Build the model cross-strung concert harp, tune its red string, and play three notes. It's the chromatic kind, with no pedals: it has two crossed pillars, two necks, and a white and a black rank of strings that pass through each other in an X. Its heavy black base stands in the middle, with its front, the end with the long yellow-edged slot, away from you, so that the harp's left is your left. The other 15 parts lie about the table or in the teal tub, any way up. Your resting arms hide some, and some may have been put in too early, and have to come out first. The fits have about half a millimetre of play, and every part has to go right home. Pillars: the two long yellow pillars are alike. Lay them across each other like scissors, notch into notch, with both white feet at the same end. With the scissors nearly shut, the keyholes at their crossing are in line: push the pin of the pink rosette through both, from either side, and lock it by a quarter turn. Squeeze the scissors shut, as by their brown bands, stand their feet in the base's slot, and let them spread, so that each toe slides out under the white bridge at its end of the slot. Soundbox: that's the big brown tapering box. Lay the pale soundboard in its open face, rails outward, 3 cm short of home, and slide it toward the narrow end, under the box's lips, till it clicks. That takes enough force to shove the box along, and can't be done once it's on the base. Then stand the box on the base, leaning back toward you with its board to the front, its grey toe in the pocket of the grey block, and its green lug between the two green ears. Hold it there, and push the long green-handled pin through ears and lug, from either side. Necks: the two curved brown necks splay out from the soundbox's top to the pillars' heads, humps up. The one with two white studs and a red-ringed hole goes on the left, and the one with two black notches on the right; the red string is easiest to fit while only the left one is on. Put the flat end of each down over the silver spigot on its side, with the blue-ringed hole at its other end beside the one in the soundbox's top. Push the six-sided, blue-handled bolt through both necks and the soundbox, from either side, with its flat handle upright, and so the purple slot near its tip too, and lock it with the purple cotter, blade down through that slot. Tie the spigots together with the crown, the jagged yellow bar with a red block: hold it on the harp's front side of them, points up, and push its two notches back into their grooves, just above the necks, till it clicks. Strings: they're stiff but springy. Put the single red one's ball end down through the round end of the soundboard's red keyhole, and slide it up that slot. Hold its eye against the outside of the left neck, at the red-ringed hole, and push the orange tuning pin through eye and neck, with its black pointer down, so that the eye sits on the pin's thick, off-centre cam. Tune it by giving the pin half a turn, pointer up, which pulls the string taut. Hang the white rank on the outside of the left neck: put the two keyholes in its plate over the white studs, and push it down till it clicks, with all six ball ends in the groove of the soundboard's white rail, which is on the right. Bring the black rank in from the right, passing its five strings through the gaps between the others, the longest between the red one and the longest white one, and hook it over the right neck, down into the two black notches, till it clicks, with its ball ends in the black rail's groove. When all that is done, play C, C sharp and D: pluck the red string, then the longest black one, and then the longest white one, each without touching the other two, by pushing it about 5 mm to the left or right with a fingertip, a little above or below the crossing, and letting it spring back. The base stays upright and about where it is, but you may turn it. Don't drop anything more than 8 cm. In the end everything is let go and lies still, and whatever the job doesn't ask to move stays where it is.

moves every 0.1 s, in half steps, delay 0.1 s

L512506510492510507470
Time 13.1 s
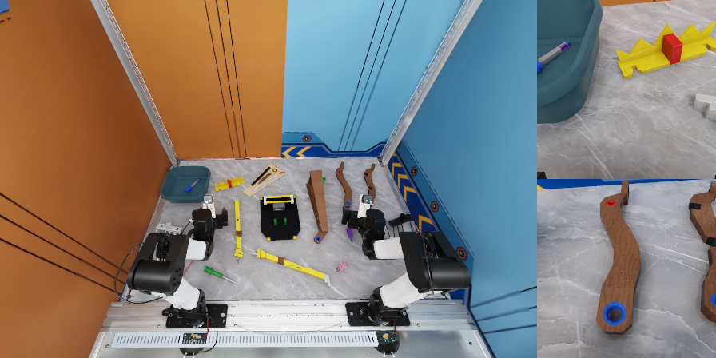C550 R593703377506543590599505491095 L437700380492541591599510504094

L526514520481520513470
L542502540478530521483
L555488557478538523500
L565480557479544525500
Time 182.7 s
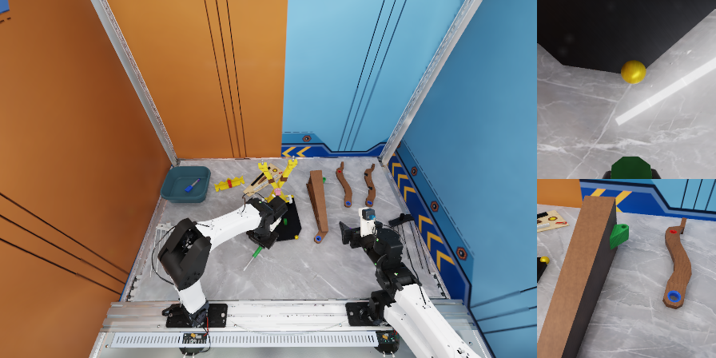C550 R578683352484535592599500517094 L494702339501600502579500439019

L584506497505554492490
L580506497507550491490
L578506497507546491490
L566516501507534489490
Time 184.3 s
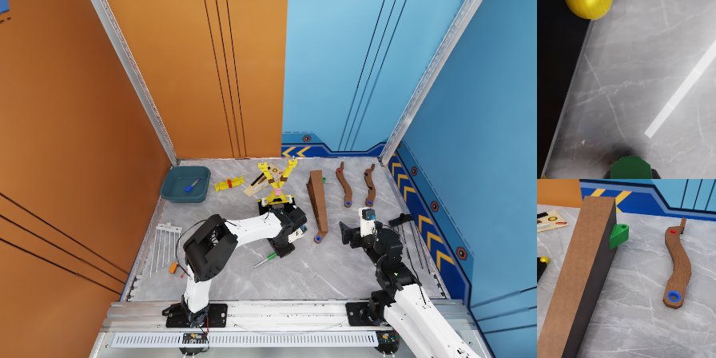C550 R578683352484535593599500517094 L511714338505600503551500414019

L512508498
L512508498
L512508498
L512508498
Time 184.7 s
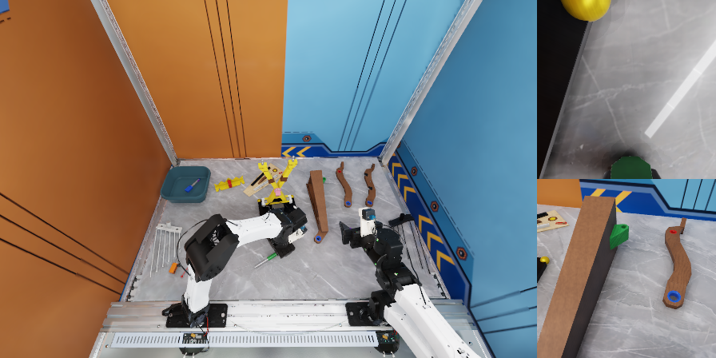C550 R578683352484535593599500517094 L511714338505600503551500414019

L510506498
L506504500
hold
hold
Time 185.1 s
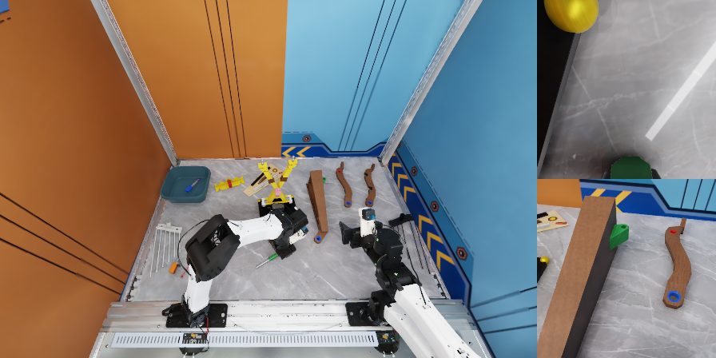C550 R578683352484535593599500517094 L512715337506600503550500413019

hold
L500500500499500498516
L500500500499500498516
L500500500499500498514
hold
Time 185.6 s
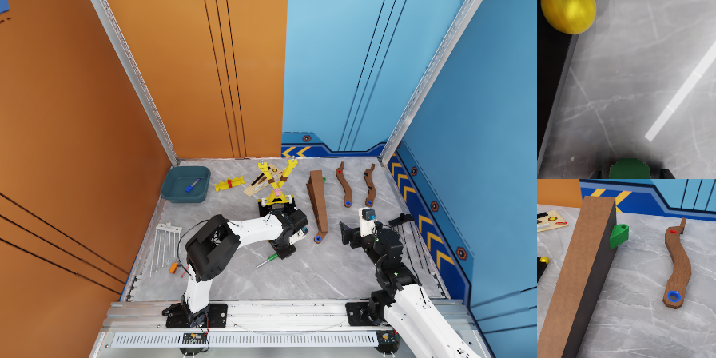C550 R578683352484535593599500517094 L513715337506600503550500413034

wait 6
L492484495499502503500
L486468490496502506500
L486452492
L494434496
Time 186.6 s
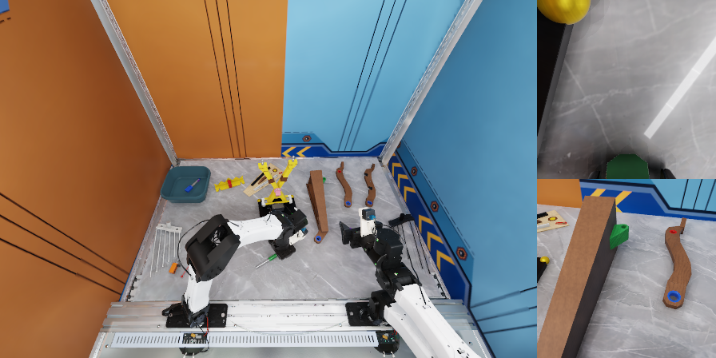C550 R578683352484535593599500517094 L511715336504600501550499413034

L506428504504500494500
L511426507507500491500
L508444505506500494500
L506460504504500494500
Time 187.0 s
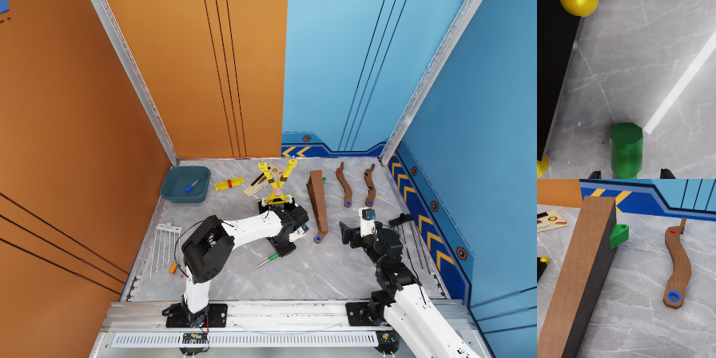C550 R578683352484535593599500517094 L512708336505600502550499413034

L504472505
L503476503
L506476504
L506476504
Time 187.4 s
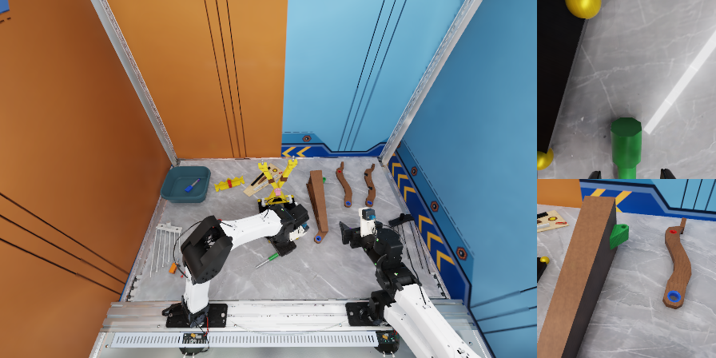C550 R578683352484535593599500517094 L512707336505600502550499413034

L506476504
L506482504
L503490503
hold
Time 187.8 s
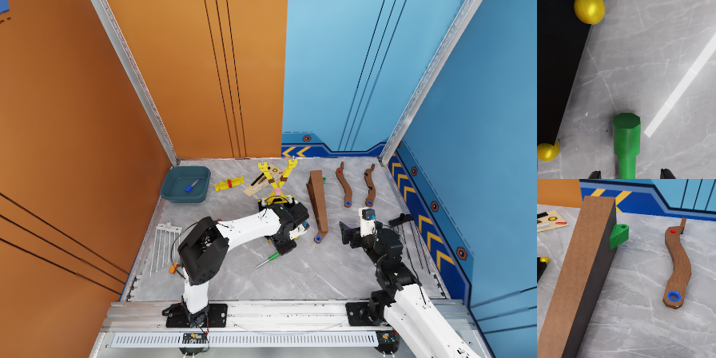C550 R578683352484535593599500517094 L512704337507600503550499413034

hold
hold
hold
L481490507500496494490
L462478512497492486490
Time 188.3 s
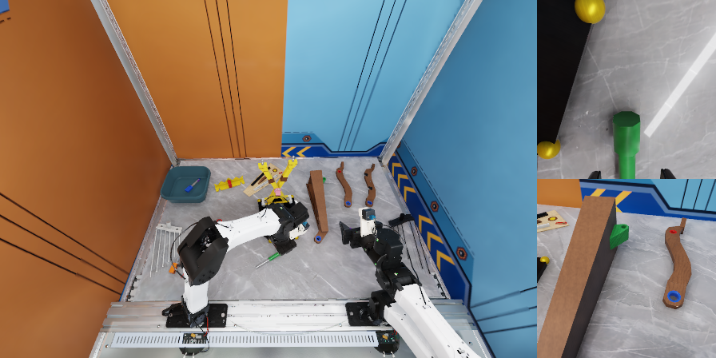C550 R578683352484535593599500517094 L512703337507600503550499413032

L440470522501486478494
L427468529504484475500
L436476528504486475500
L449488542508486476500
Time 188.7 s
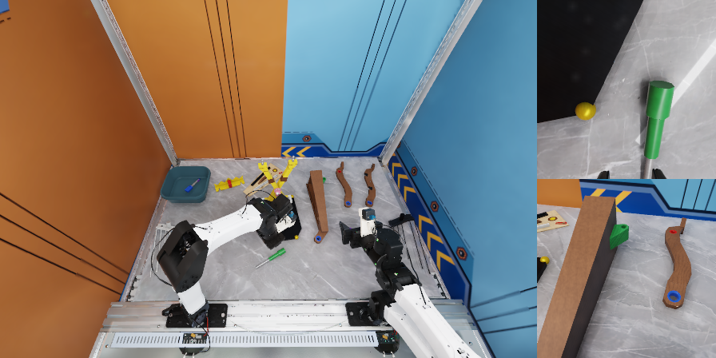C550 R578683352484535593599500517094 L501697340516599505558495418025

L457500558510486475500
L461506568512486474500
L467506578515488476500
L473506582518490479500
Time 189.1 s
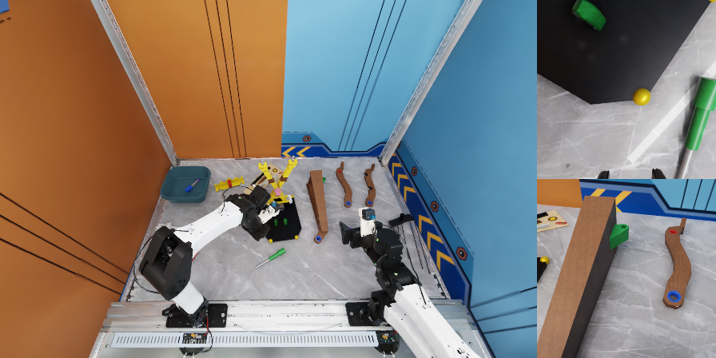C550 R578683352484535593599500517094 L491696349525596511566491425025

L478506587518490479500
L490508561513496484500
L484514561514496486500
L476518564513494489500
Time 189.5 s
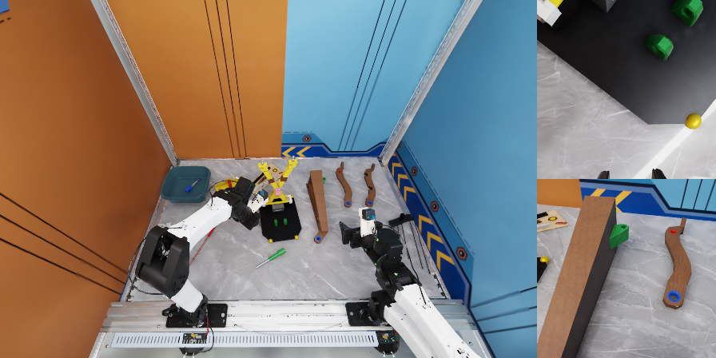C550 R578683352484535593599500517094 L485694360532592521571491431025

L466522576514492486500
L473524561511494490500
L478522563511496490500
L479518570514496491500
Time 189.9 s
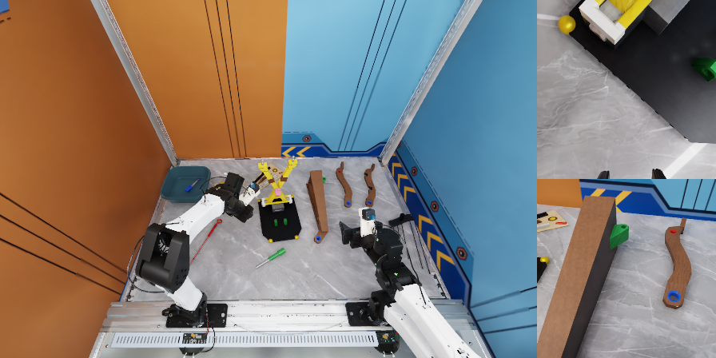C550 R578683352484535593599500517094 L479694369534590528575492435025

L474516582516494490500
L482506598519496489500
L500494611521500488500
L515488612523504487500
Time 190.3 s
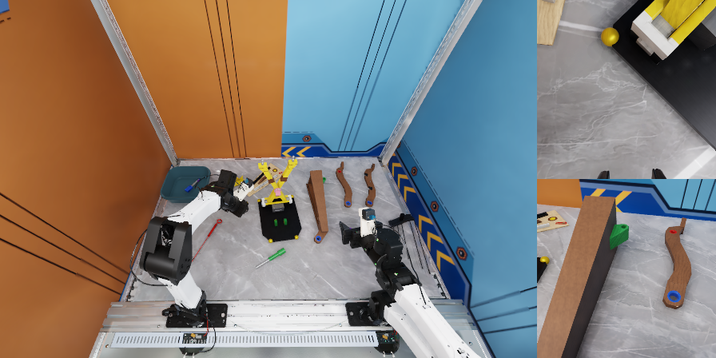C550 R578683352484535593599500517094 L474696379535587534578492438025

L524490608521506488500
L529494604520508491500
L534496605520508491500
L526500578516508492500
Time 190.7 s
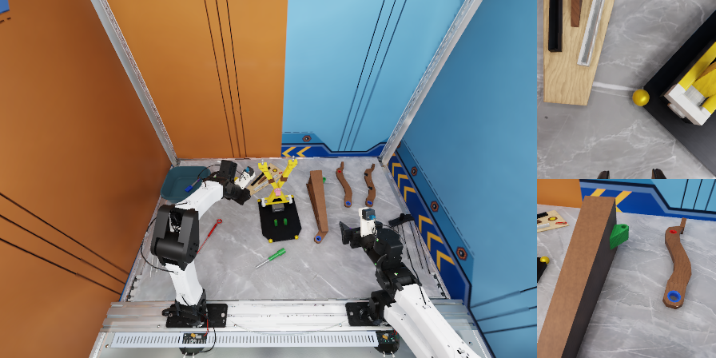C550 R578683352484535593599500517094 L476694394539583540577494437025

L525504576516508492500
L526506582518508491500
L530504600520508491500
L524506578516506492500
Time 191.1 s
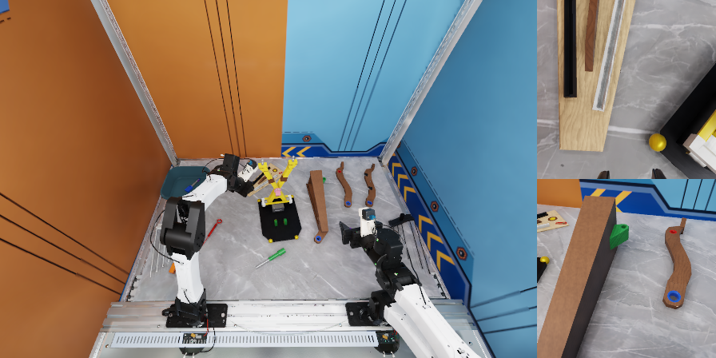C550 R578683352484535593599500517094 L479694405542580543576495435025

L522508571516506492500
L519508563515506495500
L521508569517506494500
L519512563515506495500
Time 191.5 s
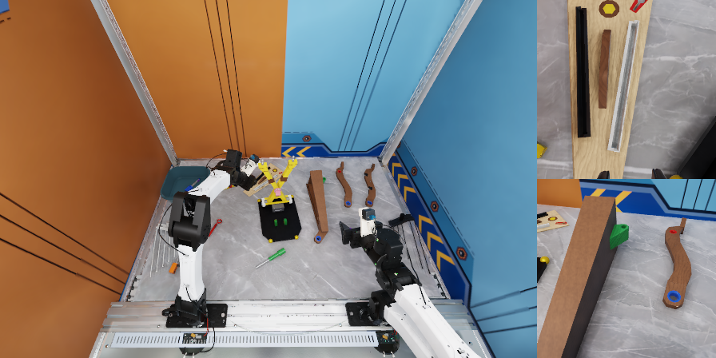C550 R578683352484535593599500517094 L482694413545577546575497433025

L514512550512506493500
L514512544512506493500
L511510541511504496500
L511510541511504496500
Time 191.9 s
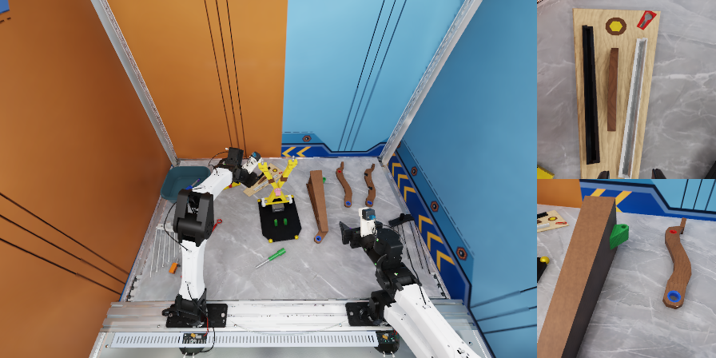C550 R578683352484535593599500517094 L484695418546575548574498432025

L511510541511504496500
L510514539511504496500
L510514539511504496500
L509514535509504497500
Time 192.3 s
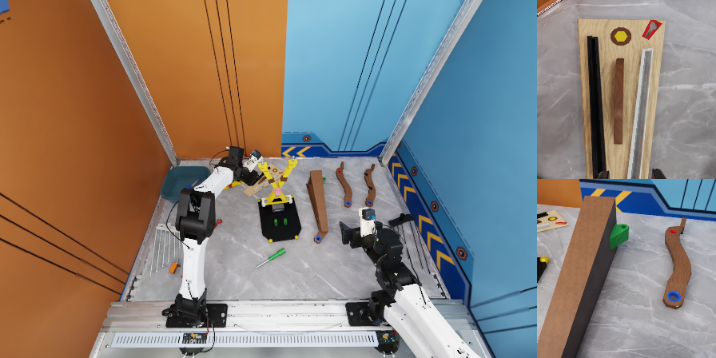C550 R578683352484535593599500517094 L484695421547574549573499432025

L508510529509504497500
L506508523509504495500
L506510521509502495500
L505510519507502495500
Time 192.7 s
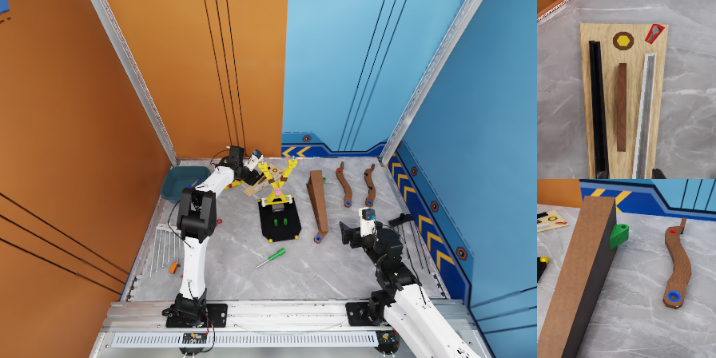C550 R578683352484535593599500517094 L485695423547573549573499432025

L505510519508502497500
L504512516506502498500
L502508512
L501500508
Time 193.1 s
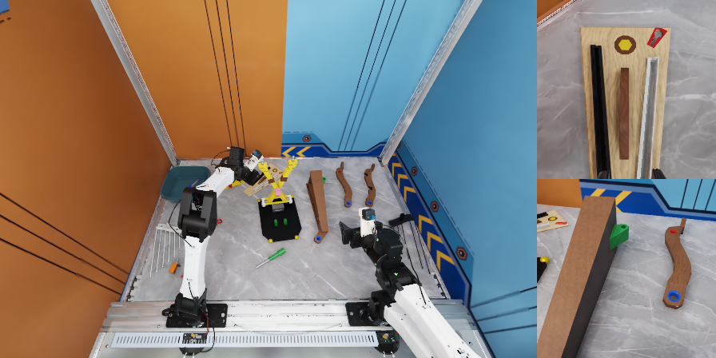C550 R578683352484535593599500517094 L485697425548572550573499431025

L502496506
L501496502
hold
hold
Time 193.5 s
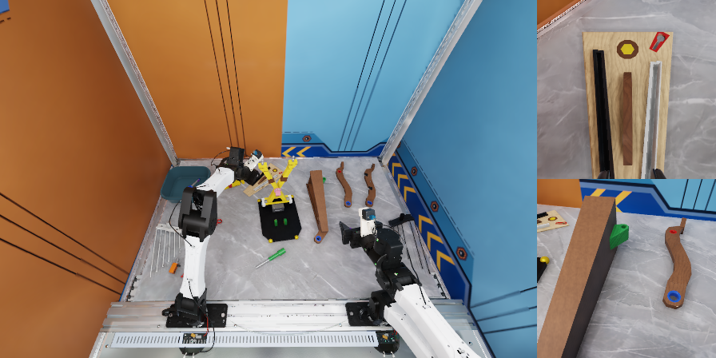C550 R578683352484535593599500517094 L485697425549571551572500431025

hold
L510512509
L518524519
L525538527
L527546526
L523534515
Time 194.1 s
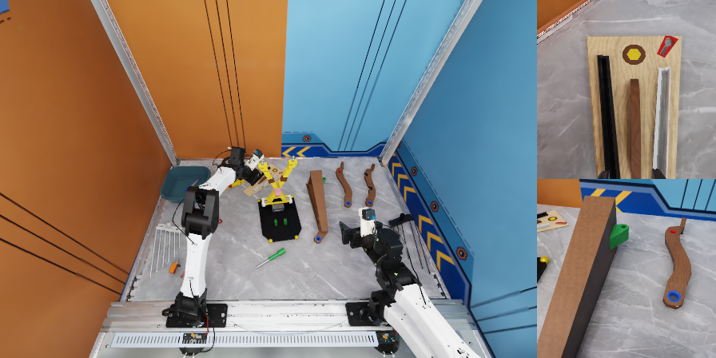C550 R578683352484535593599500517094 L486700429549571551572500431024

L526526514
L524516515
L522516520
L517520513
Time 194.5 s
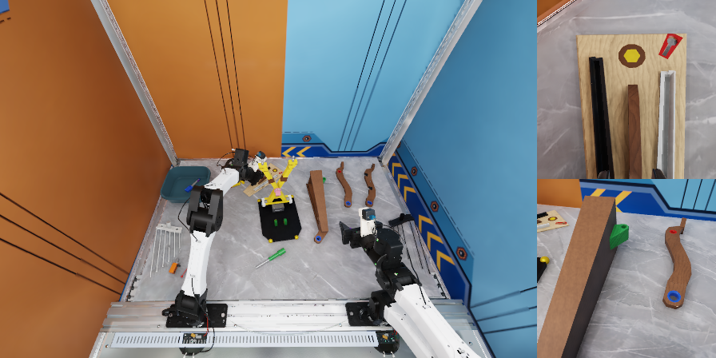C550 R578683352484535593599500517094 L489705431549571550571500430024

L514520510
L514518508
L515514512
L514514510
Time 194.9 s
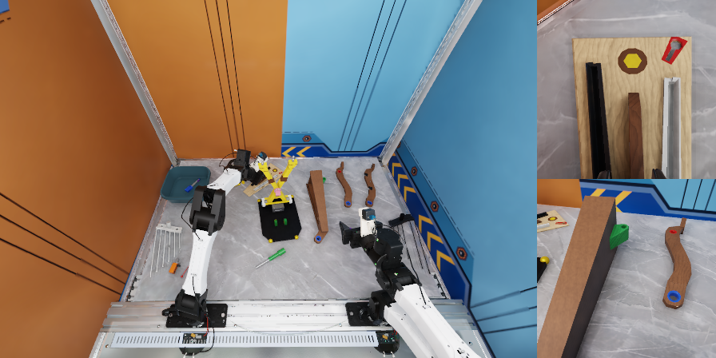C550 R578683352484535593599500517094 L491707433550570550571500430024

L514516510
L510514505
L507512502
L506508498
